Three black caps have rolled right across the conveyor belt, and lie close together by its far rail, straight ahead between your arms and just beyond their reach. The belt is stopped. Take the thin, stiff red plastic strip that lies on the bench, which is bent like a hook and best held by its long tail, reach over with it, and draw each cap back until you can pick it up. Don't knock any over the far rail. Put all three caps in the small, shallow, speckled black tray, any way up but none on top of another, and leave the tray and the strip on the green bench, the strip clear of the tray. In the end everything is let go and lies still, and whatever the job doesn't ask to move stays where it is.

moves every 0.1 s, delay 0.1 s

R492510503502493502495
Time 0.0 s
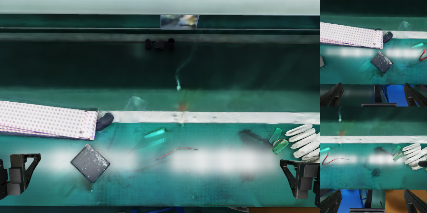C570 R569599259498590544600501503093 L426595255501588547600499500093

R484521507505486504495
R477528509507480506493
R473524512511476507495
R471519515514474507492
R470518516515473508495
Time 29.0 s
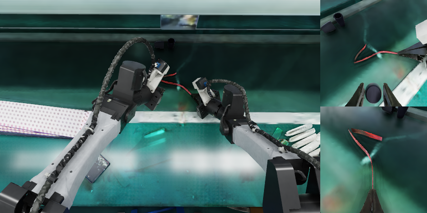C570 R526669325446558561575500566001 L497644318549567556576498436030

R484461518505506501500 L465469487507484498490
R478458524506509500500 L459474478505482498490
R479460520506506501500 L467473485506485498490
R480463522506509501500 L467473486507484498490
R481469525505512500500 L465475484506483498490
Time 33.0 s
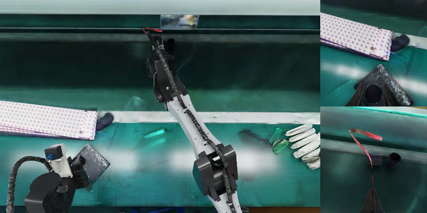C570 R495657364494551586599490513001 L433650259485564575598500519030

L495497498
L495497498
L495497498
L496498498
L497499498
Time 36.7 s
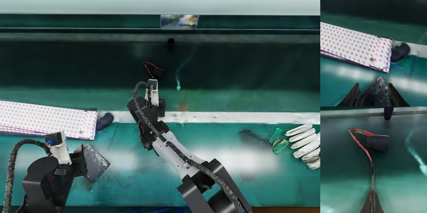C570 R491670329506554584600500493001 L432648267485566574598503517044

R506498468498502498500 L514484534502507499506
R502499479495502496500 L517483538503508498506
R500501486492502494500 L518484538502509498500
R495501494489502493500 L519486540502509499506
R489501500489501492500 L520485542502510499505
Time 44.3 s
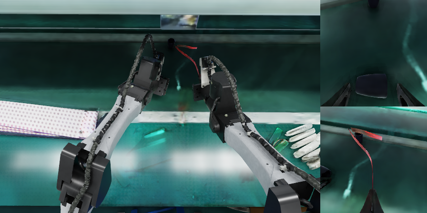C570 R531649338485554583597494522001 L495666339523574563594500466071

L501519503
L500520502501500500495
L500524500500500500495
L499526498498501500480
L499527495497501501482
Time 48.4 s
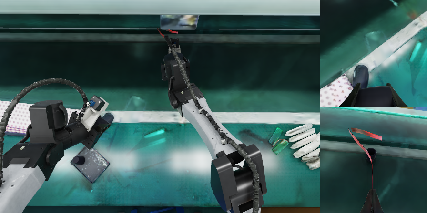C570 R509653360500550586599489506001 L452645287542575551576501435039

R491513514498505499500 L486488466502510497490
R498511502496504498500 L490492466502511497490
R504506496496503498500 L491497465502511497490
R506497499498503499500 L488499463501510497490
R506494501500503500500 L490497469502508497490
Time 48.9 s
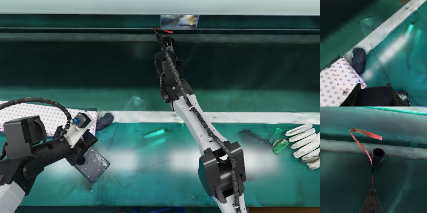C570 R504659365502552586599489504001 L443646276546576547571501430039

R506493501500503500500 L497498476503508496490
R505495501 L502501482503508496490
R504496501 L503503485503506496490
R503498501 L503502488503505496490
R502499501 L503500491503504496490
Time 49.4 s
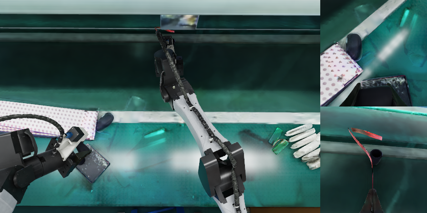C570 R505657365504552585599488502001 L439650269548576544568500426039

L502498494504504496490
L502497495504503496490
L503499495503503496490
L503500494502503496490
L504498496502503496490
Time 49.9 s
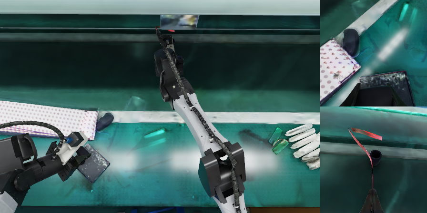C570 R505657365504552585599488502001 L438653267548576544566501425039

L504497496502502496490
L505496497501502496490
L505495497501502495490
L505494497501502495490
L505494497501502495490
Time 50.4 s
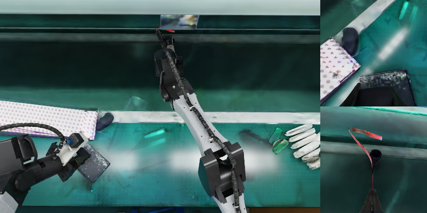C570 R505657365504552585599488502001 L437654266549575544566502425039

L505495497501502496490
L504496497
L503497498
L501498498
hold
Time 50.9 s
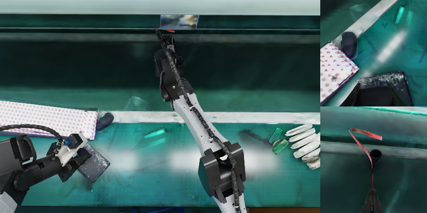C570 R505657365504552585599488502001 L438653266552573544564501423039

hold
hold
hold
hold
hold
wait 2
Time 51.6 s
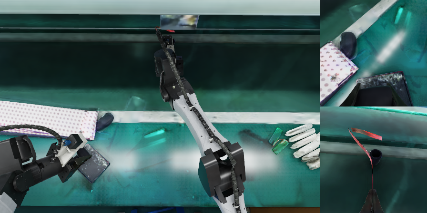C570 R505657365504552585599488502001 L439653266553573544564500423039

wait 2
R501511500 L500511504
R502522501500498500500 L500521507500501501490
R503532501 L500528507
R503541500499497500500 L500532507
R504540500499497500500 L500526506
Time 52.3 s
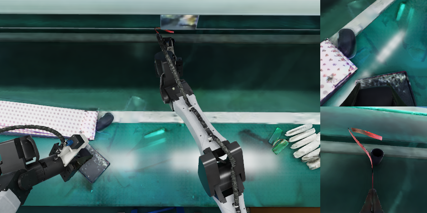C570 R505660365503551586599489503001 L438657266553573543564499423039

R504536500 L500519506
R504526500 L500512506
R502518500 L500509505
R502509496 L501508503500501501514
R502505493499500500500 L501509502499501500511
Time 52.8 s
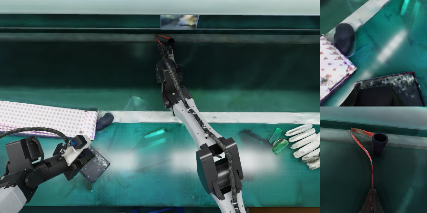C570 R505670365501551586599490504001 L438661267553572545564501423039

R502500485497501500500 L501508501499501500511
R501494478495503501500 L502508501
R500493468493505504500 L502497501
R499492461493508507500 L501487500
R495493456494508507500 L500471503
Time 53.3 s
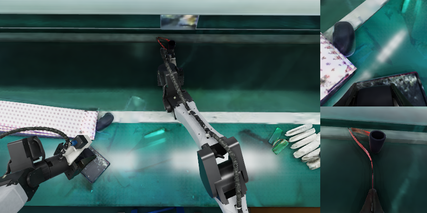C570 R507670361502551586600493502001 L438663267553573544564500423050

R492493454496508506500 L500457508
R494492465498507505500 L499456510
R497492464499505503500 L501468507
R501492460500504502500 L503484501
R504492453499503501500 L505489502497499499500
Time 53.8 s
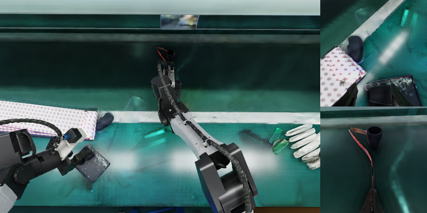C570 R505670347505555584600499495001 L437653270552572545564503423050

R502492451 L504486508
R501493452 L503482515
R501493453 L503481518500497501500
R502495458 L504483520499496500500
R503497462 L505485520498496500500
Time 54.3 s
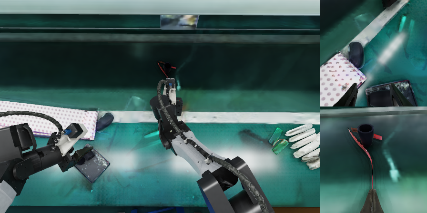C570 R505670329505556583600499494001 L440648274553572545563502422050

R503499469498502498500 L506488525498495500500
R503501473496502496500 L508490529498494500500
R500504482492501494500 L511491534499493500506
R498506486488501492500 L512490538500492500506
R492507493488500492500 L512489543501491500505
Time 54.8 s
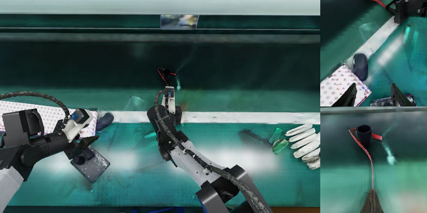C570 R505670323507556583600498493001 L444646282553572545565499424054

R487506498490500493500 L512487546502491500500
R484504500493500495500 L512487549502490500500
R486503500493501495500 L513487550502490500500
R494503496494502495500 L508489537502491501500
R498488497496502496500 L508489537502491501505
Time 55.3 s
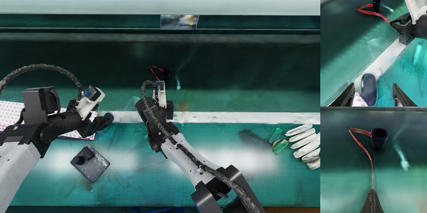C570 R497668326507560579600494495001 L451643298551572548570499428057

R500477497496502496500 L509489539502491501505
R501477497497502497500 L508489537502492500500
R503465497499502498500 L511492535502493500500
R508458493 L512494534502492500500
R509449493 L513494536502492500500
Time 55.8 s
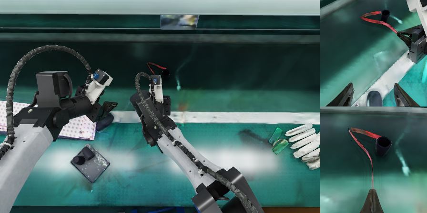C570 R495665327509563577600491496001 L456642309548572551574499432062

R519441493503499500500 L518496539503492500500
R529439492505497501500 L520497542503491500500
R531452489504496500500 L517497538503491500500
R539469489503495500500 L518497536503491500500
R541482489503493500500 L519497533503491500500
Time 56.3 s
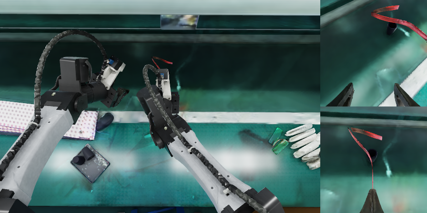C570 R501651325508562578600491497001 L464644320546571553577499436062

R543489485503491500500 L521497535504491500500
R529485491504492501500 L515497527503493500500
R527477493506492503500 L518498524503493500500
R527474493508491503500 L521497524503493500500
R535478488507490503500 L527497526503493500500
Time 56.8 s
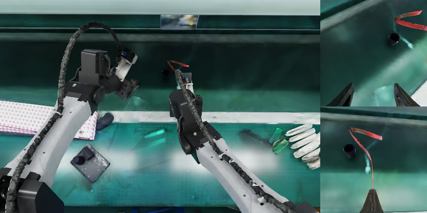C570 R518651321504563578600491503001 L473646329543571556580499440062

R528479491506492502500 L522497521503494500500
R528479493507491502500 L525499515502494500500
R527480490507489502500 L527500513501494500500
R533482485506488502500 L533498515501494500500
R526482489506491501500 L525498513501494500500
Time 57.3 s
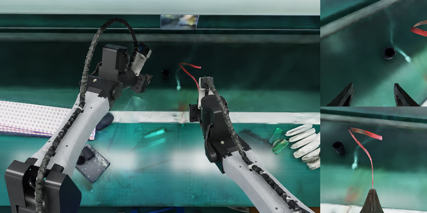C570 R532649317496561579599493510001 L485646334542570558582500442062

R526480490507491501500 L527500510501495500500
R524482489507489501500 L527502510500494501500
R526485486506488501500 L529502512501494501500
R526484488506490501500 L524502511501494501500
R512484491506492501500 L519507508500495501500
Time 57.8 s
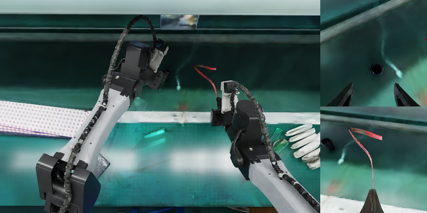C570 R545648315491558581599494515001 L497647338541569560582500443062

R498485492505492500500 L512509509500495501500
R492486493504494500500 L507510510500495500500
R493487493503495500500 L505510509500495500500
R494488493503497500500 L504508509501495500500
R495488493503497500500 L504505509502495500500
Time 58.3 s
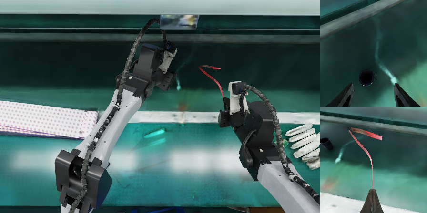C570 R550647314487557581598494519001 L504651339540570559583499444062

R496489494503498500500 L505503508502496500500
R497494497 L507501509503497500500
R497500498 L507501509503497500500
R498503499 L504501508502497500500
R499503499 L502500506501496500500
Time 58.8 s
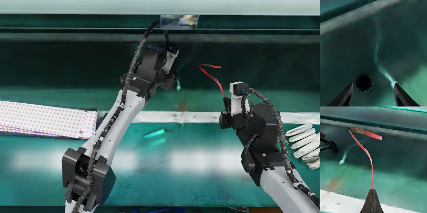C570 R549643313486554583598494521001 L507654340540570559583500444062

L501499505501496500500
L500498505502497500500
L500498505502497501500
L500498505502497501500
L501497505502497500500
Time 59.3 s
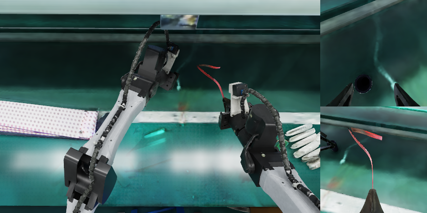C570 R549643313485554583597494521001 L507654340539570560584500445062

L500499503
hold
hold
hold
hold
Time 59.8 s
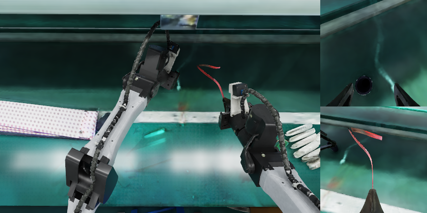C570 R549643313485554583597494521001 L507654341538570561585500447062

hold
L494502504502501499511
L488504507503501499511
L487513507502501499507
L487514507
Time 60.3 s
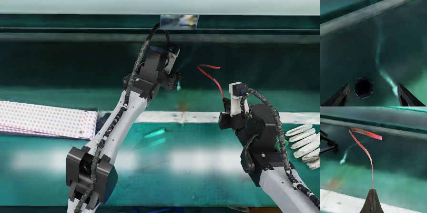C570 R549643313485554583597494521001 L507656341538569562585500447073

L490514507503501498500
L494521505503501498500
R494504487499496500500 L498523501502502499493
R487506474499491499500 L500517501502502499493
R481507462499487499500 L501513502502502499500
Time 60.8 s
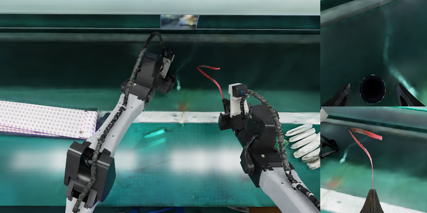C570 R549644312485554583597494521001 L504664343537568563586501448071

R482495473502489499500 L501509501
R480490475503488499500 L500512499
R479492473503486499500 L499516498
R477499464501484499500 L499519497
R481499473501487499500 L499517497
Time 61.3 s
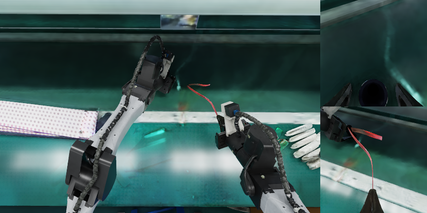C570 R542648296475557578594493535001 L504667344538566565586501449067

R480499472501487499500 L499517496498502501491
R479500469501486499500 L499517497499502500491
R477503460500485499500 L499520496498502500495
R481500471500488499500 L498520495498502501500
R481503471499487499500 L498523494496502501493
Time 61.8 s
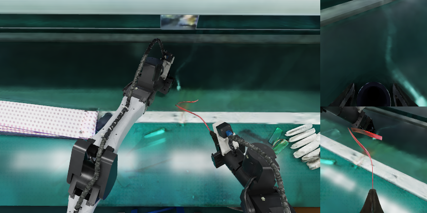C570 R536650283465557574587491548001 L504669345539564566586502448059

R481507467498487499500 L497525492495502502493
R479511459497486499500 L496527492495502502500
R479519460498487499500 L496528491494502502476
R481525466498488499500 L495528490494502503476
R486522477498492500500 L495529489493502503488
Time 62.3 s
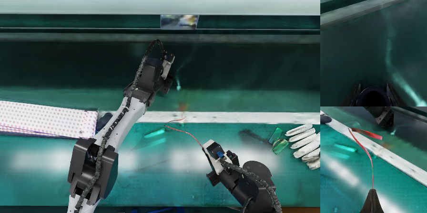C570 R529654269456559568579491560001 L505669346540561568585502448036

R489523486500495501500 L495529488493502503479
R491525493502497501500 L494529488493502503479
R493528495502498501500 L495528488493502503480
R495521499503499501500 L494527488492502503480
R497507507506500502500 L493515486492501504480
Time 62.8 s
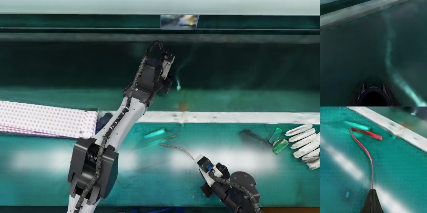C570 R526668261452563562575493565001 L505669346541561568585502448030

R498506506504500501500 L492504485492501504490
R499504504 L490490482492501504490
R499503502 L488477478492501504490
R500502500 L488470479493501503490
R500503499499500500514 L484461477495500502490
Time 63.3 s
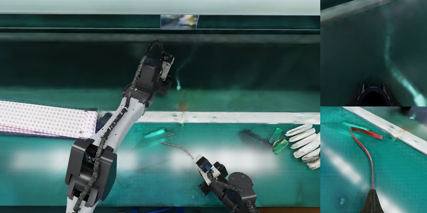C570 R525669262452559565575490565001 L504668343539565565585501447030

R500504499499500500510 L482450477
R500504499499500500506 L479441475501498500490
R500504498498500500512 L478433477504498498490
R500503499499500500513 L477431477506497497490
R500504498498500500508 L476435476507496497490
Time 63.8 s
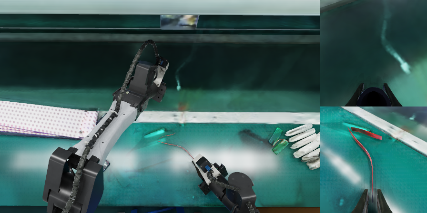C570 R525669263451558565575490565019 L498662331536572560586499448030

R500504498 L482446485507497497490
R501500497 L481454483507496497490
R501495497 L477460479507495498490
R501491496 L471463470506494498490
R501491498 L477460482508495497490
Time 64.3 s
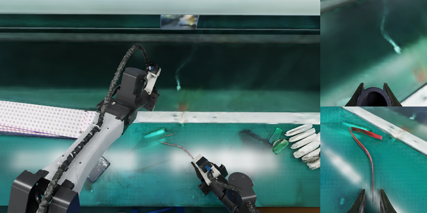C570 R525669262452559565575490565023 L490655319535573559587499451030

R502486499499500501512 L478457485510495497490
R503481499498500501512 L477460483510494497490
R503473500499500501506 L473466473508494497490
R502475501 L477467480508494497490
R505475499497500501530 L477466481509494497490
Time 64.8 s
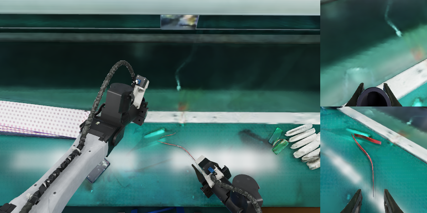C570 R526662261451558565575490565034 L482652307531573561589499455030

R508474496494499502530 L476467479509494497490
R510465496495499503516 L472470472508494498490
R507469496496498503500 L477470480508495498490
R506472492494497502530 L477470481508495497490
R507472489492497502530 L476472478507494497490
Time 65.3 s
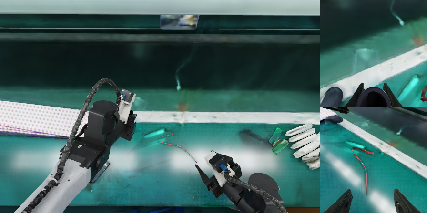C570 R529650262451558566577493564070 L473649295528571564592500460030

R510462490493498503516 L472475469506494498490
R507466492495498503500 L478475477506495498490
R502480491495497502500 L478476476506495498490
R498495490495496502500 L476481473505494499490
R498498492496497501500 L471485465504494499490
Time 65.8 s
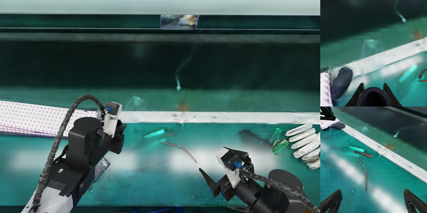C570 R532640262451560563577497563093 L466646286526569567593500464030

R499494496 L476484473504495499490
R499492499 L476485473504495499490
R499490500 L476488470503495500490
R500490501502499501500 L472492462502495500490
R500492501 L478491470502496500490
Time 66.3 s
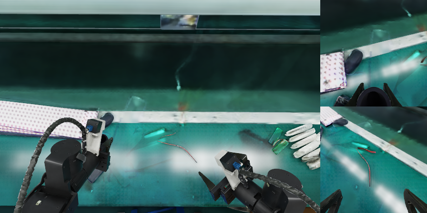C570 R532641259449563559576501565093 L456644272521568570596500471030

R500495500 L478496471502497500490
R500498500 L479502469
L478506465501499500490
L483503470
L491505479502501500490
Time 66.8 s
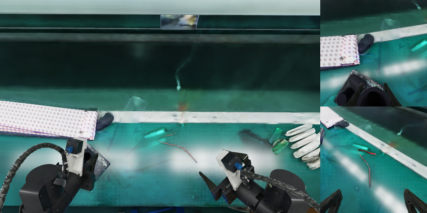C570 R532639259448562559576500565093 L446645260516568572598500478030

L495509485
L496511487
L496506491503502500490
L497499496505502500490
L499496499506502500490
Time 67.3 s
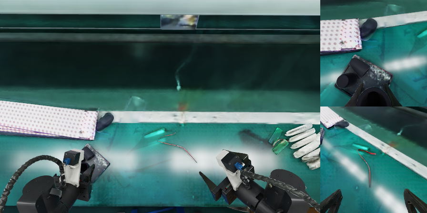C570 R532639259448562559576500565093 L443652254515571569598500479030

L499496500506502499490
L499496499506501499490
L498496499506501499490
L500494500507502500490
L500492501507502500490
